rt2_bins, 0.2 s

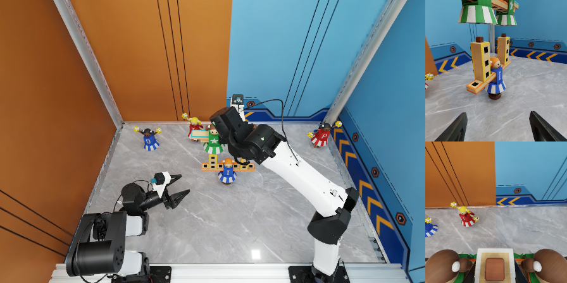R 386 -8 360, 87 -2 -49, -3 -100 -1, 31. L 279 174 156, 49 -87 -2, -87 -49 0, 70. Camera -122 63 883, 64 0 -77, 0 -100 0

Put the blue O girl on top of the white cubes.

0 128 129 123 128 128 128 255 128 128 128 128 128 128 60
